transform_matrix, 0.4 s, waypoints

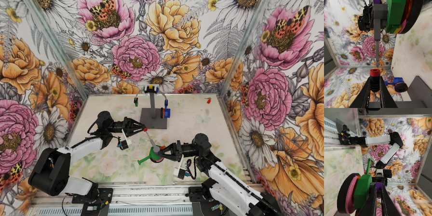R 120 -59 255, -10 99 -1, 1 1 100, 11. L 260 39 257, -2 -100 -1, -1 1 -100, 19. Camera -140 -58 887, 64 -1 -77, -1 -100 0
right matrix: -0.995 0.008 -0.103 0.120 -0.103 0.009 0.995 -0.059 0.009 1.000 -0.008 0.255; gripper: 0.011
left matrix: -1.000 -0.009 -0.020 0.260 0.020 0.007 -1.000 0.039 0.010 -1.000 -0.007 0.257; gripper: 0.019

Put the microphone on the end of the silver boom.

right matrix: -0.995 0.007 -0.095 0.123 -0.095 0.008 0.995 -0.058 0.008 1.000 -0.007 0.255; gripper: 0.000
left matrix: -1.000 -0.013 0.005 0.264 -0.005 0.004 -1.000 0.038 0.013 -1.000 -0.004 0.252; gripper: 0.000
